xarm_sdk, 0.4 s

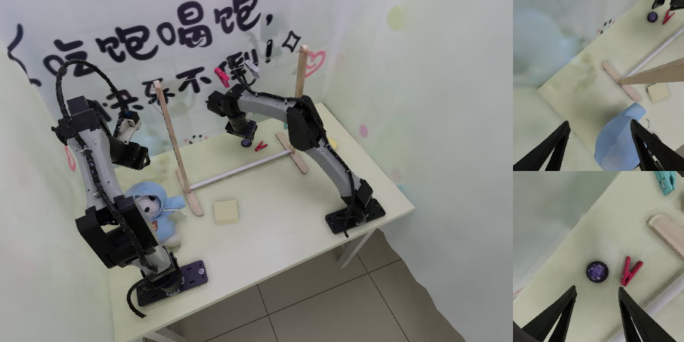R 432 -67 59, 23 -25 -94, -70 -71 1, 60. L 298 307 240, 36 -23 -90, -57 -82 -2, 79. Camera -295 157 878, 55 -20 -81, -35 -94 0
right.set_servo_cartesian([431.9, -67.1, 59.2, 179.4, -19.9, -44.6])
right.set_gripper_position(546)
left.set_servo_cartesian([297.6, 307.5, 239.6, -178.6, -25.2, -35.6])
left.set_gripper_position(722)

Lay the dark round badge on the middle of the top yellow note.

right.set_servo_cartesian([433.1, -67.9, 48.4, 179.5, -20.1, -44.6])
right.set_gripper_position(540)
left.set_servo_cartesian([297.6, 307.5, 239.6, -178.5, -25.2, -35.8])
left.set_gripper_position(730)
